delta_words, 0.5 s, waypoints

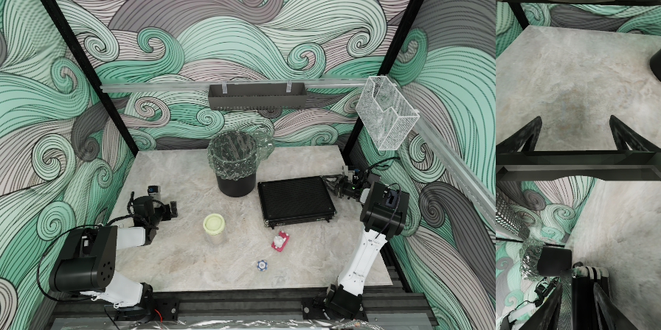R 335 810 603, -76 20 62, 30 95 6, 45. L -374 817 489, -5 57 82, 100 -4 9, 96. Camera 868, -1 76 65, 100 2 0

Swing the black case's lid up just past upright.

R left 14 up 22 near 3 tipaway 2 ccw 3 tipleft 1 close 1 L right 0
